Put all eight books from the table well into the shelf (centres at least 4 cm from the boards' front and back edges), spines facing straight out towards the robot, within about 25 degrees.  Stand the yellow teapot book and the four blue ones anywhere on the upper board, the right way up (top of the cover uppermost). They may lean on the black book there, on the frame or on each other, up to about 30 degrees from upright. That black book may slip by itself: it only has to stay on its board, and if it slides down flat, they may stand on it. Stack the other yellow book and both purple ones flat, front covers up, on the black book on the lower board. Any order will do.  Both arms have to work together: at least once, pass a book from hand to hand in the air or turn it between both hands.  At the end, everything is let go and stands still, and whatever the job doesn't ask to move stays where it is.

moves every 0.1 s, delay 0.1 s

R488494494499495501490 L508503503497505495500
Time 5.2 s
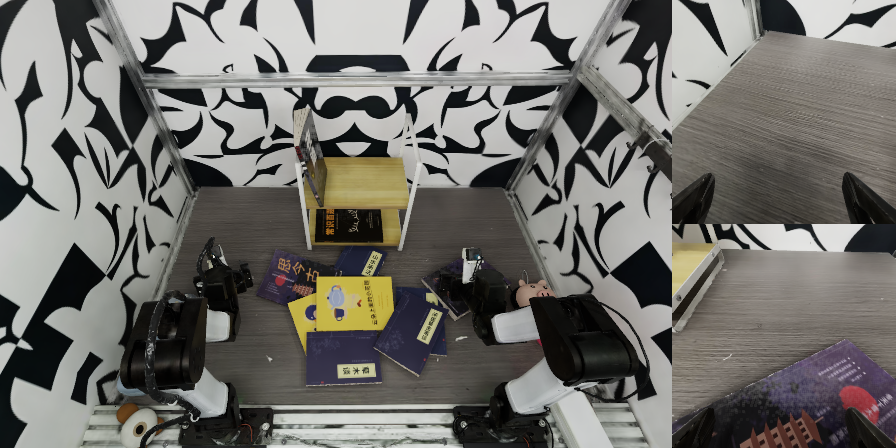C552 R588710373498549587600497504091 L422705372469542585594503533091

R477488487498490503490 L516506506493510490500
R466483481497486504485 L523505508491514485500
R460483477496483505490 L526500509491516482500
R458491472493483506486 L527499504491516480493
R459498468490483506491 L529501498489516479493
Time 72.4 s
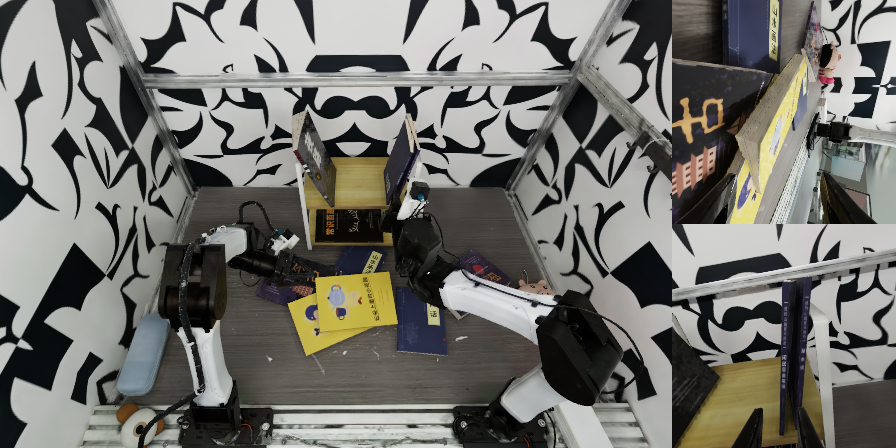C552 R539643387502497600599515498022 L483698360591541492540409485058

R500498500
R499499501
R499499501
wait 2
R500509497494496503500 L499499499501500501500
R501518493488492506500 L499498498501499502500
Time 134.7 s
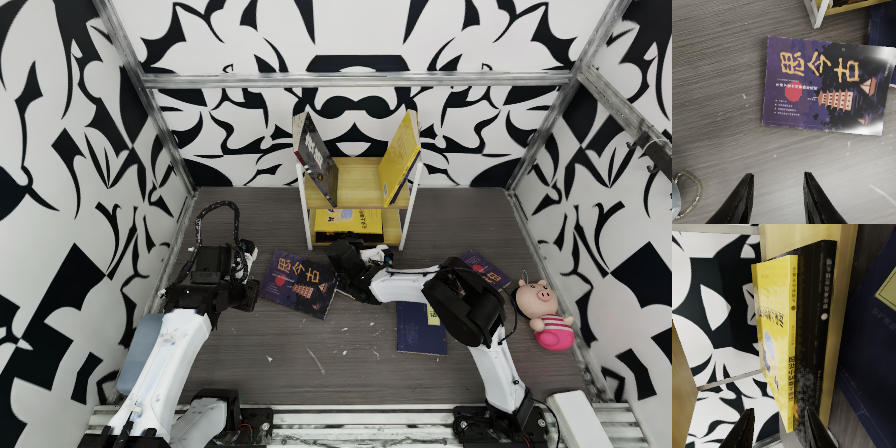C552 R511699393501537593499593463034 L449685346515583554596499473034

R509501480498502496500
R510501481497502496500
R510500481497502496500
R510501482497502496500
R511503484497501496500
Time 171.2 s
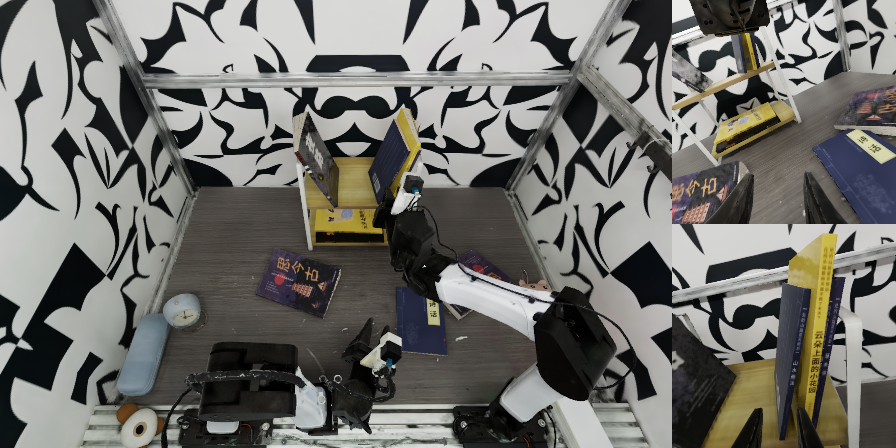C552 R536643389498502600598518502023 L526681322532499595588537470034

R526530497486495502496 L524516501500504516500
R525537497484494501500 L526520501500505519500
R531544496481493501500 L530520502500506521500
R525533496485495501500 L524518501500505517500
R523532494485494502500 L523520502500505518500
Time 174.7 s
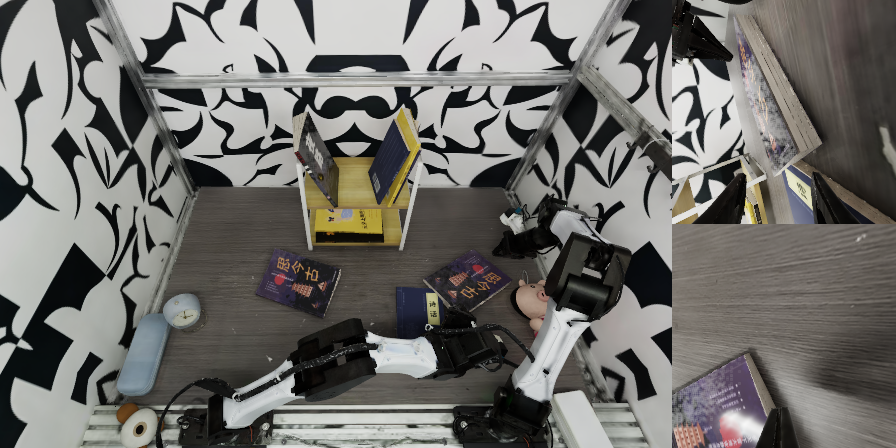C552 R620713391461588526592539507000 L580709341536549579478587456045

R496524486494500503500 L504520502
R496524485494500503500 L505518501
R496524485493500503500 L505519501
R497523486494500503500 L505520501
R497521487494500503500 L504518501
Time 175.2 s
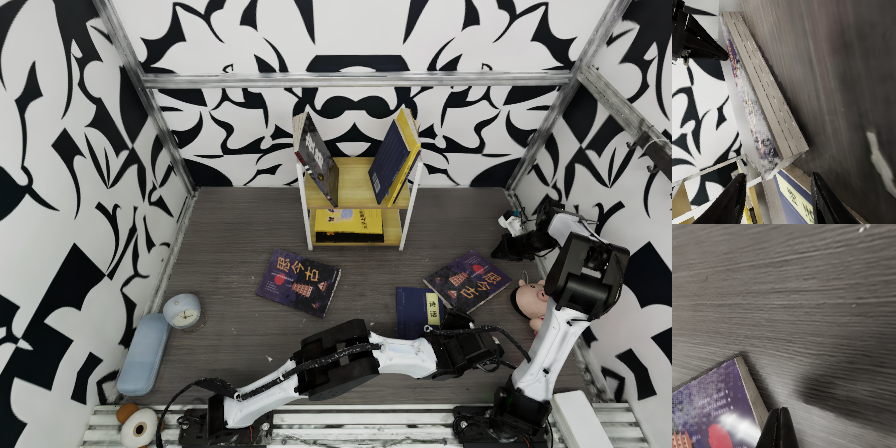C552 R620716391461588526592539507000 L580712341536550579477587456045

R496519486493500503500 L504516501
R496518485493500503500 L504513501
R496517485493500503500 L503513501
R496516485493500503500 L503513501
R496516485493500503500 L503513501
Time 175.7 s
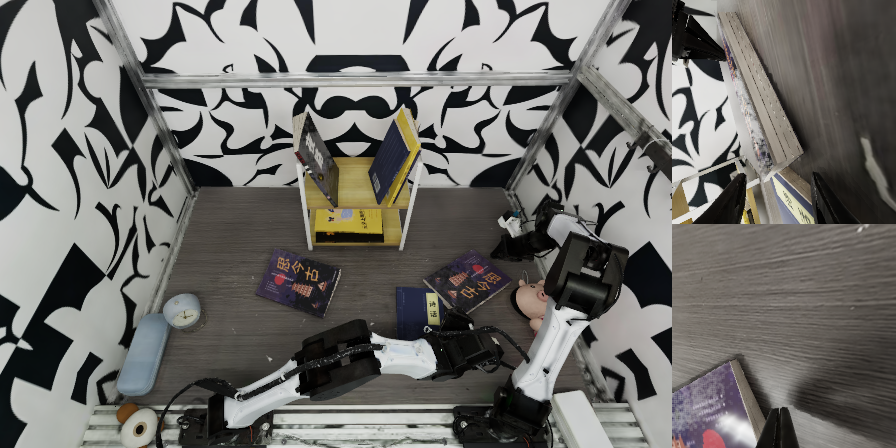C552 R620717391461588527592538507000 L581714341536550579477587456045

R496515486494500503500 L502511501
R498510490496500502500 L502506501
R499506492497500501500 L500505500
R498506492496500501500 L499505500
R499506492496500500500 L498505499
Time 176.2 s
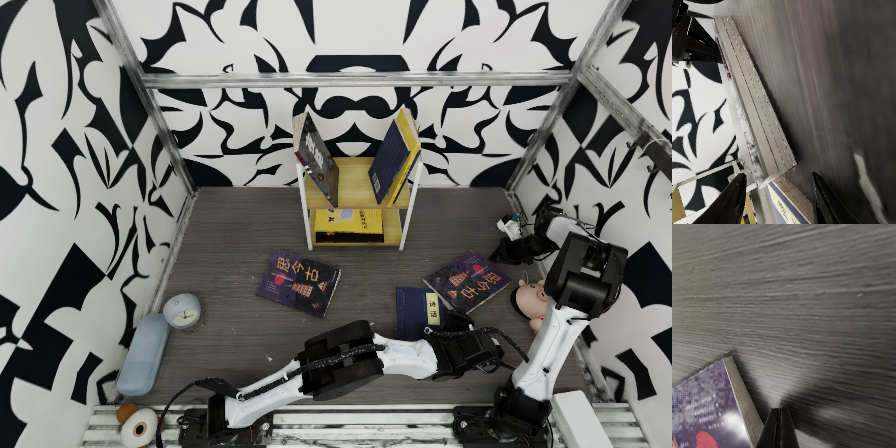C552 R620720389459588525591541506000 L582715341537549579478587456045

R499506492496500500500 L498505499
R499506493496500500500 L498505500
R498506493496500500500 L498504499
R498505493496500500500 L498504500
R498506493496500500500 L498504500
R498505493496500500500 L498504500
R498505493496500500500 L498504499
R498505493496500500500 L498504499
R498505493496500500500 L498504500
R498505493496500500500 L498504499
R499505493496500500500 L498504499
R497504492496500500500 L500503504
R495502491496500500500 L503502509
R493501490496500500500 L505501515
R493499489496500500500 L505501518
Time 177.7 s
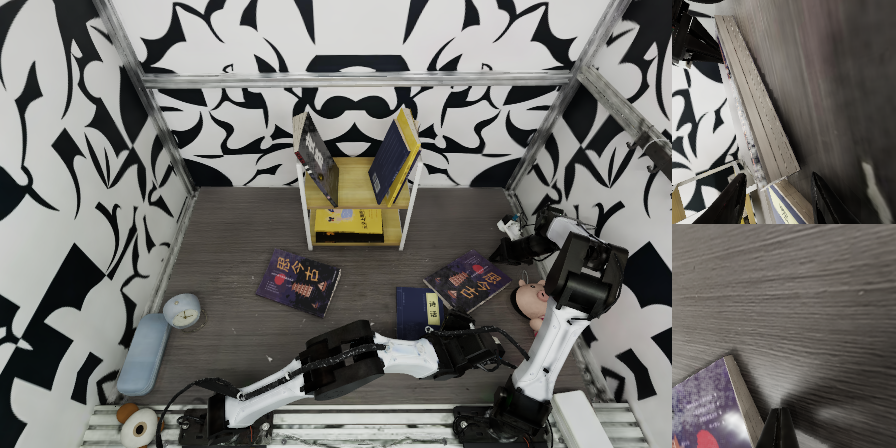C552 R619720389458587525591542506000 L583715343536549579479587456045

R495501491497500500500 L505499518
R496503494497500499500 L506497516500502503500
R497503495 L507493517500502503500
R497503495 L508489519
R497503495 L509483521
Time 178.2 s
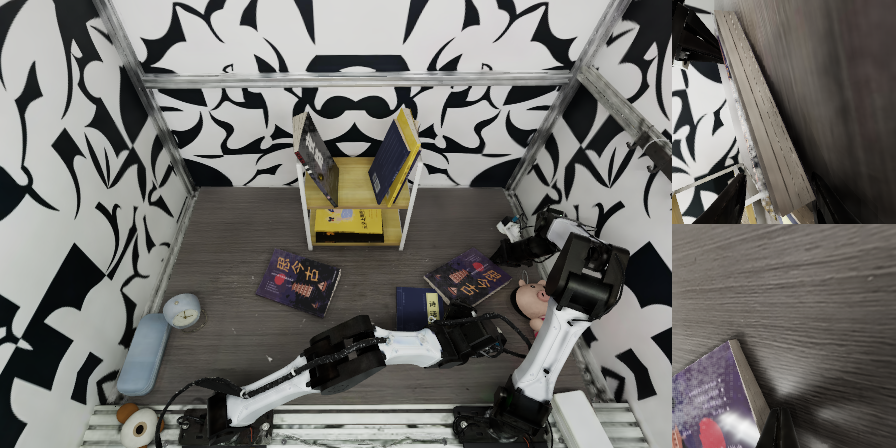C552 R619720388458587525591542506000 L586715350535551579477586455045

R497503495 L509476522
R497503495497500499500 L507472515504501498485
R497503495497500499500 L505467508508501495484
R497503495497500499500 L507461503511501492478
R497503495497500499500 L508454502513501490486
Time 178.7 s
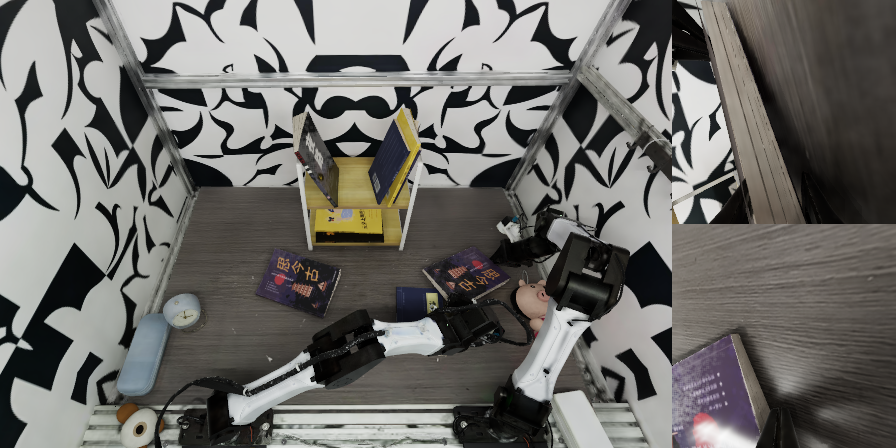C552 R619720388458587525591542506000 L585717354534553578473585454027

R497503495497500499500 L510445502514501488475
R497503495497500499500 L508444503514501488477
R497503495497500500500 L507449503510502490480
R496503494496500500500 L505460502506502493484
R501492497496500501500 L504464499502502495487
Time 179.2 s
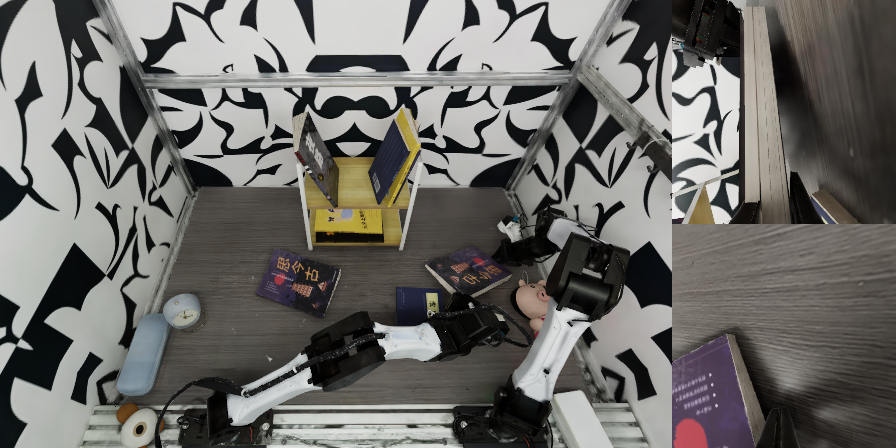C552 R620720388459588526591540506000 L587707355536538585480592467013

R506480501496500501500 L502463498500502496489
R511469505496500502500 L502458498499502497490
R515459512 L501456497499503498492
R513461515504500501500 L501459496499502498492
R510468514506500500500 L501461496500502497492
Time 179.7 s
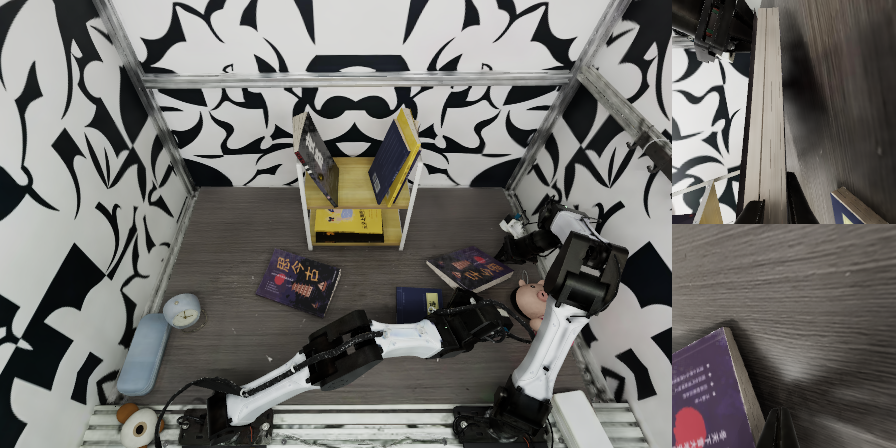C552 R623715388459590517591541503000 L588703356537538585481593468010

R504477510506500500500 L502463496500502497492
R503479513508499500500 L502464496501502496492
R505479518510500499500 L502464496501502496492
R506479519511500499500 L502464496501502496492
R505481518510500499500 L503467497501502495492
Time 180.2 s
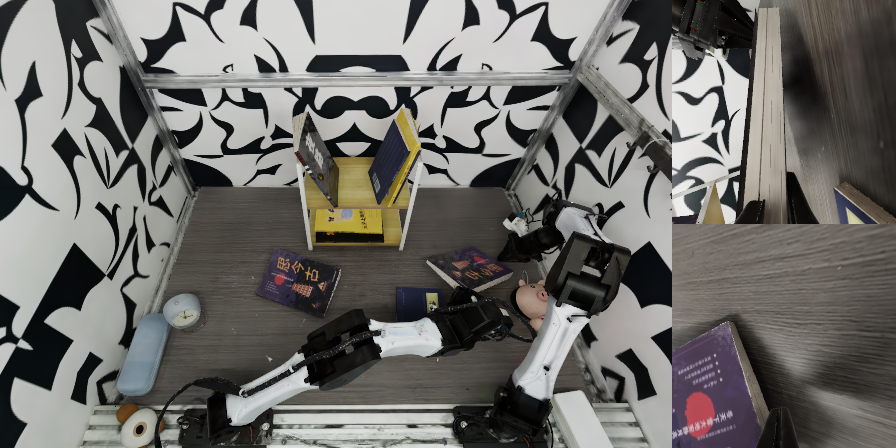C552 R623714386458590515591542502000 L587701356537539585479592467010

R503484515508500500500 L504471498502501495492
R501488511506500500500 L504477499502500495493
R500491507505500501500 L503480501503499494493
R500495503 L503480503503499494492
R500496501 L503481503503498494492
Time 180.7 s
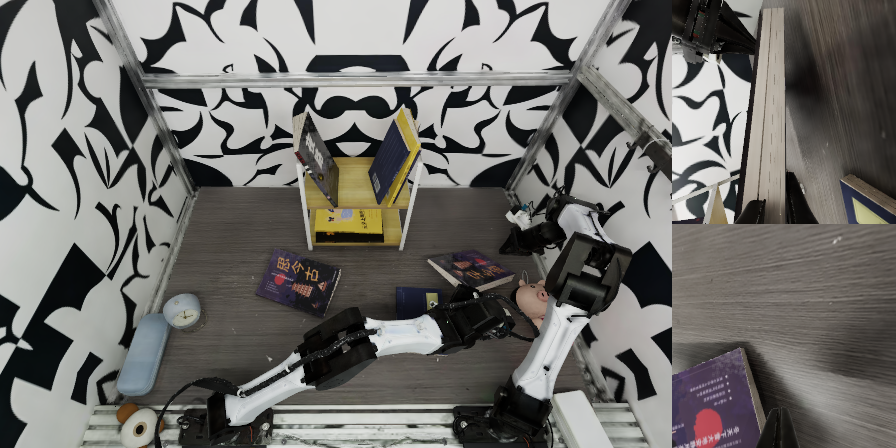C552 R624710391459589521591541505000 L587698355538541583477591465009

R500497499 L503483503503498494492
R499497499 L502487503503499495493
R499497499 L501489503503498496493
R499498498 L501492502502498497492
R499499498 L499496502
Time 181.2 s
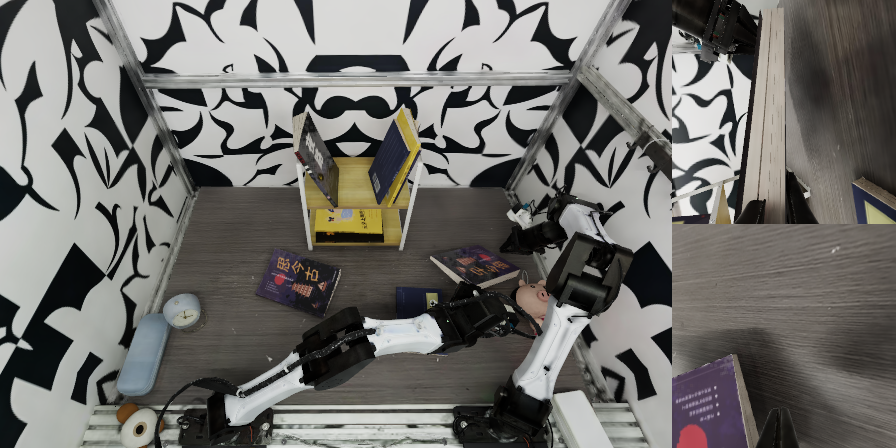C552 R625709391459588523591541506000 L588694356540537584482593467009

R499501498 L499499502
R499502498
R499502498
hold
hold
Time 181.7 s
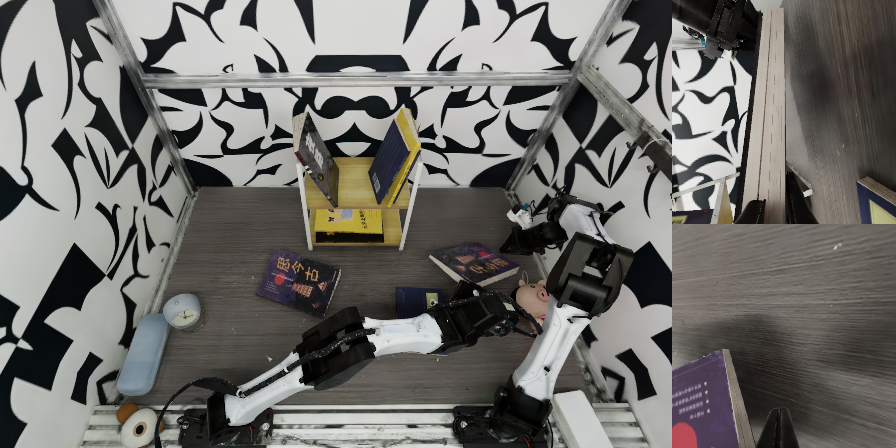C552 R624710390458588522591542505000 L588694356539536585483593468009

hold
L500502500
L500504499
L500504499
L500504499
R498485503504504502514 L490484502496500494492
R496470507509507505506 L480466505493499487493
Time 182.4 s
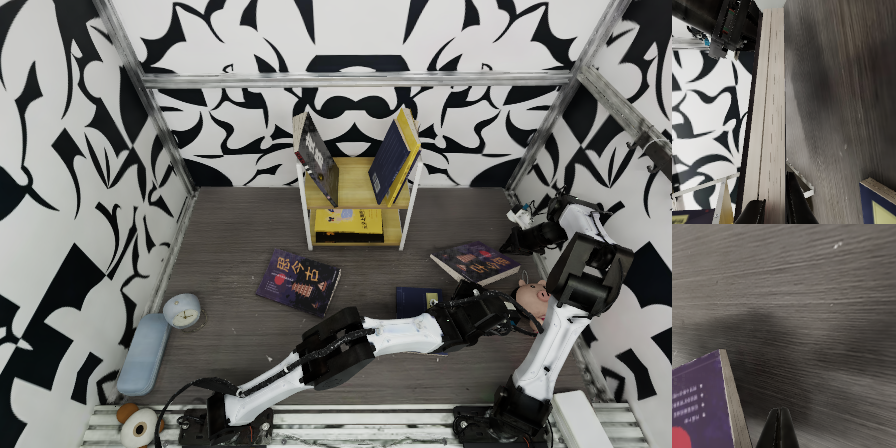C552 R624709390458588522591542505001 L588693356539536585484593468009

R493455509513509508505 L470450503491499480492
R493448511516511510500 L466439505490498476492
R491449509516511512505 L463441504489498474492
R489452508516510513500 L464450501488499474492
R487454508516509514505 L464464496487501475492
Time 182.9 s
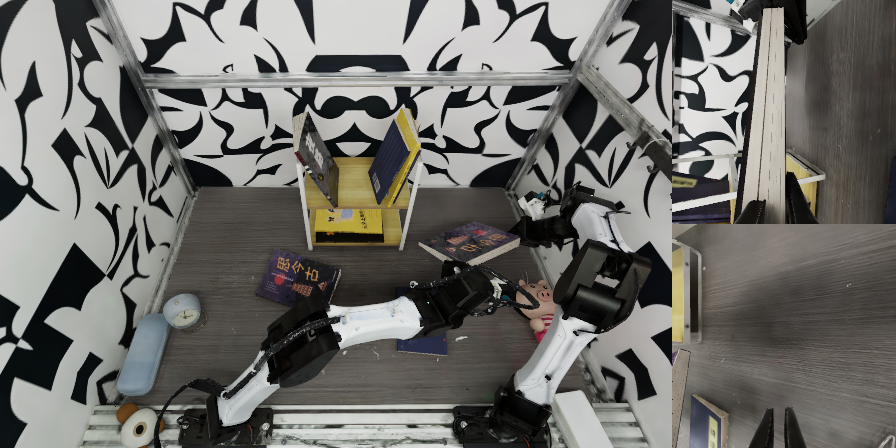C552 R620690391454578542587549504008 L574668358544532584512590459009

R485454507517508514500 L465472493486502476492
R483454505518507514506 L465476493486503476492
R481454504518505514505 L465475493486503476492
R477455502519504513507 L465476493487503475492
R474457501520502513500 L465477492487504475492
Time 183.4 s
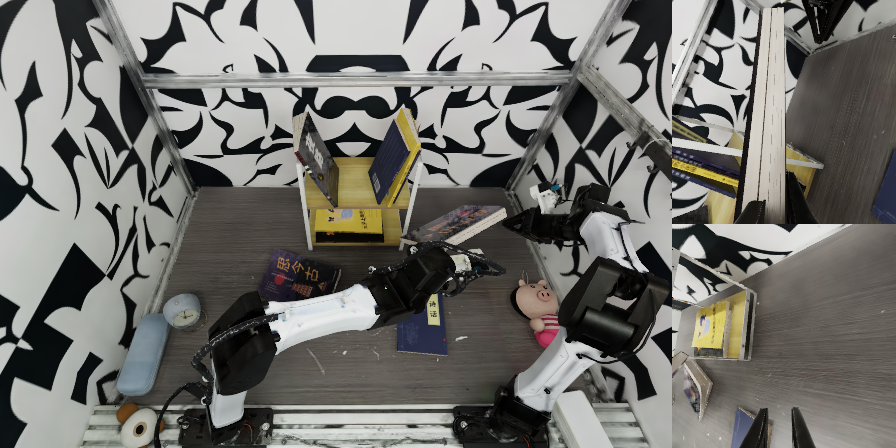C552 R613673389447561560579561508017 L556652357551530581539576448009

R469463497520500512506 L467482490487505475492
R467465498520499511500 L470485490487505476492
R473473502517498508500 L482493491490506482492
R472475501517497507505 L485495491490507483492
R471477499517497506505 L485496491490507482492
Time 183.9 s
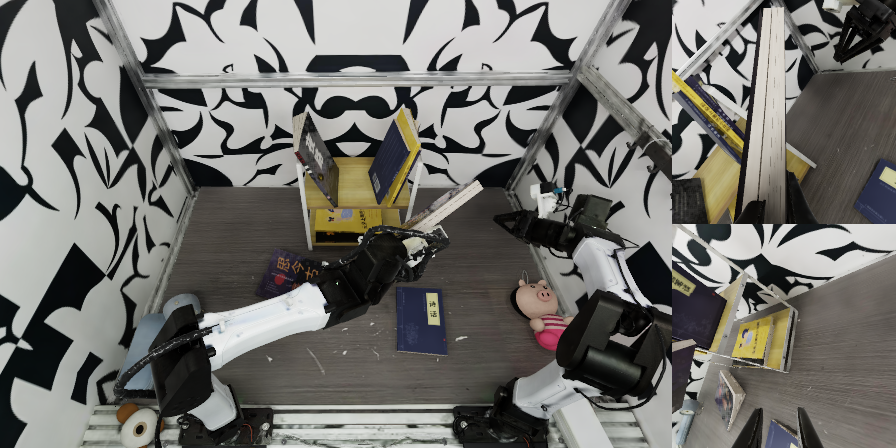C552 R602664384442543569572567519024 L542642356557524579557557441009

R473481497515497505500 L486500492491507485492
R470478495516496504500 L485495492492507483493
R470476494518496504500 L486492492492508482492
R472481494515496504500 L489495492493508484492
R471479492516496504508 L489494493492509483492
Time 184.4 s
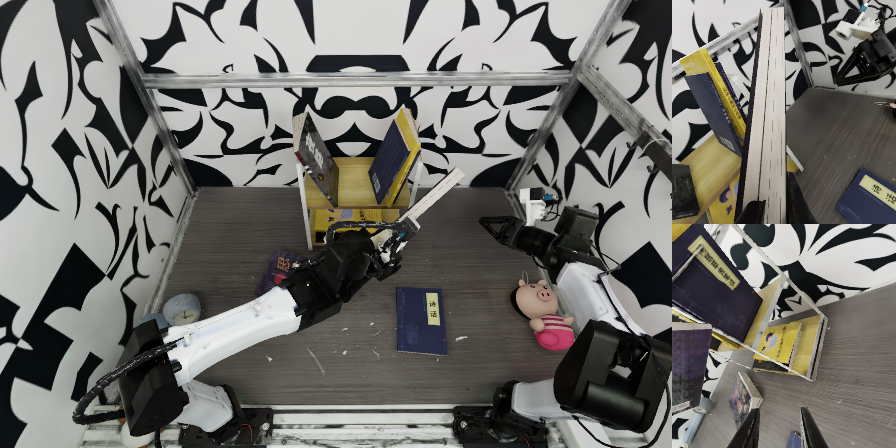C552 R588659377435527571566567534027 L531638354563519575567537435009

R470477491517496504508 L489493492492510482492
R473480491516496504500 L492496493493510484492
R473477490517496504500 L492493493493511483492
R473475488518496505500 L494490493493513482492
R475478489515497504500 L496493494494513485492
